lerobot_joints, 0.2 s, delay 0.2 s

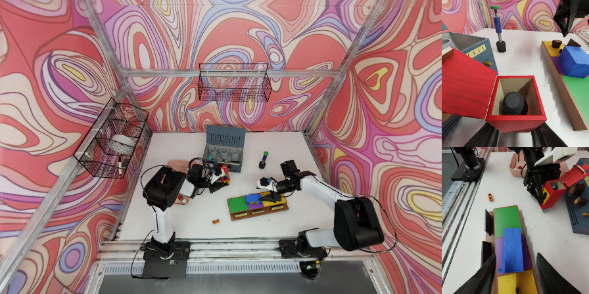R joints 11 81 43 -40 -51 -74, 221 -131 104, 0 79 -61, 100 0 0, 56. L joints -22 112 37 44 49 25, 322 40 46, 25 -91 -35, -97 -26 0, 36. Camera -121 64 886, 64 -1 -77, -1 -100 0
{"right_j1.pos": 10.6, "right_j2.pos": 81.0, "right_j3.pos": 43.4, "right_j4.pos": -40.0, "right_j5.pos": -50.8, "right_j6.pos": -74.0, "right_grip.pos": 62, "left_j1.pos": -21.5, "left_j2.pos": 112.2, "left_j3.pos": 36.9, "left_j4.pos": 44.0, "left_j5.pos": 49.0, "left_j6.pos": 25.2, "left_grip.pos": 40}

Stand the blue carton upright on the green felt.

{"right_j1.pos": 11.0, "right_j2.pos": 81.5, "right_j3.pos": 41.8, "right_j4.pos": -38.5, "right_j5.pos": -53.2, "right_j6.pos": -74.5, "right_grip.pos": 62, "left_j1.pos": -17.1, "left_j2.pos": 111.7, "left_j3.pos": 42.6, "left_j4.pos": 31.4, "left_j5.pos": 60.0, "left_j6.pos": 34.8, "left_grip.pos": 23}
